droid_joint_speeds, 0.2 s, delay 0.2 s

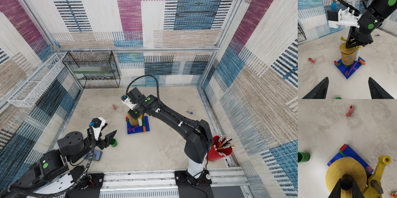R joints 44 106 97 -49 -4 -6, 333 36 187, 33 42 -85, 78 -62 0, 16. L joints -49 32 39 -28 -12 -5, 198 134 257, 75 -54 -38, -59 -81 1, 65. Camera -45 -60 794, 62 -1 -78, -3 -100 -1

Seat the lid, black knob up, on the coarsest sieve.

[0.00, -0.01, -0.01, 0.01, 0.00, 0.00, 1.00, 0.00, 0.00, 0.00, 0.00, 0.00, 0.00, 0.28]
